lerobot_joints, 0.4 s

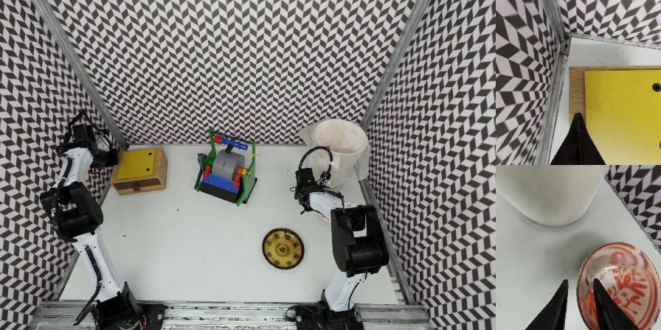R joints 8 102 60 -25 30 33, 385 -335 51, 38 -46 -81, -56 -80 19, 35. L joints 22 130 120 -48 8 12, 534 504 127, 52 8 -85, 15 -99 0, 0. Camera -103 -68 887, 63 2 -78, 1 -100 -1
{"right_j1.pos": 8.0, "right_j2.pos": 101.8, "right_j3.pos": 59.7, "right_j4.pos": -25.3, "right_j5.pos": 29.9, "right_j6.pos": 33.2, "right_grip.pos": 36, "left_j1.pos": 22.4, "left_j2.pos": 130.1, "left_j3.pos": 120.3, "left_j4.pos": -48.1, "left_j5.pos": 7.9, "left_j6.pos": 11.7, "left_grip.pos": 0}

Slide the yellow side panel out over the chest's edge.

{"right_j1.pos": 8.0, "right_j2.pos": 101.8, "right_j3.pos": 59.7, "right_j4.pos": -25.3, "right_j5.pos": 29.9, "right_j6.pos": 33.2, "right_grip.pos": 38, "left_j1.pos": 22.5, "left_j2.pos": 129.4, "left_j3.pos": 116.6, "left_j4.pos": -45.5, "left_j5.pos": 7.7, "left_j6.pos": 11.4, "left_grip.pos": 0}
